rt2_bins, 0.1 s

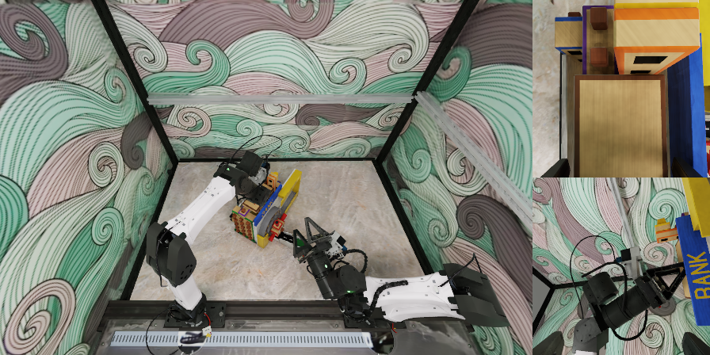R 188 -50 282, 92 35 15, 5 28 -96, 85. L 364 94 207, 39 -25 -89, -53 -85 0, 73. Camera -116 52 876, 65 1 -76, 0 -100 -1

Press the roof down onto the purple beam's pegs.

0 128 128 128 128 128 128 28 127 128 130 128 128 128 47
